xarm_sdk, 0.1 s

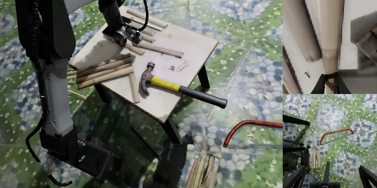R 278 -354 299, 46 0 -89, -1 -100 -1, 93. L 453 344 13, -1 0 -100, -97 25 1, 22. Camera 56 0 547, 33 30 -89, 36 -91 -17
right.set_servo_cartesian([277.6, -354.3, 299.3, -179.3, -27.5, -1.0])
right.set_gripper_position(848)
left.set_servo_cartesian([452.6, 344.2, 13.4, 179.5, 0.0, -104.5])
left.set_gripper_position(199)

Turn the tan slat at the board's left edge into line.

right.set_servo_cartesian([277.5, -354.2, 299.3, -179.3, -27.5, -0.9])
right.set_gripper_position(850)
left.set_gripper_position(309)
